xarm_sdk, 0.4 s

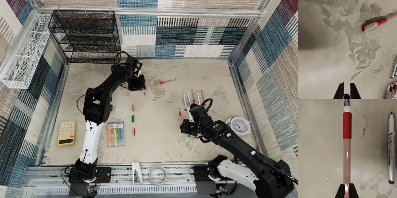R 208 -157 98, 38 38 -85, -5 -90 -43, 8. L 472 43 67, 10 -52 -85, 4 -85 52, 9. Camera -142 30 980, 51 -2 -86, -2 -100 1
right.set_servo_cartesian([208.1, -156.6, 97.8, -153.2, -18.7, -12.2])
right.set_gripper_position(69)
left.set_servo_cartesian([471.5, 43.2, 66.8, 148.3, -3.5, 5.0])
left.set_gripper_position(82)

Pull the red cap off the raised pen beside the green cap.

right.set_servo_cartesian([198.5, -290.1, 73.2, -174.7, -21.5, -2.3])
right.set_gripper_position(0)
left.set_servo_cartesian([399.0, 127.8, 62.0, 174.5, 0.4, 0.3])
left.set_gripper_position(0)
